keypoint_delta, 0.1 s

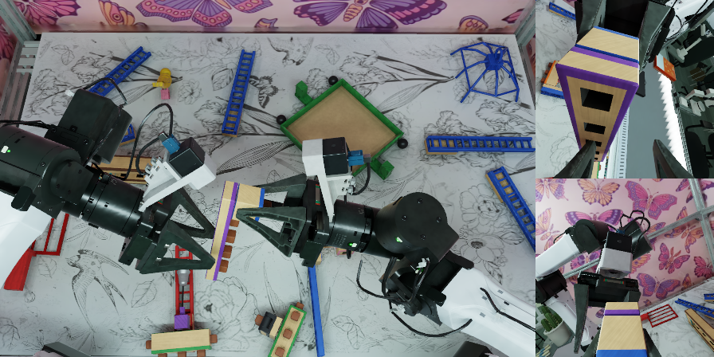R -24 518 193, -97 -18 16, 7 42 91, 31. L -77 550 153, 84 47 -27, 7 -58 -81, 54. Camera 866, 0 92 40, 100 0 0

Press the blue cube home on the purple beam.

R498501498502516521497491465 L516492521503500502512483523
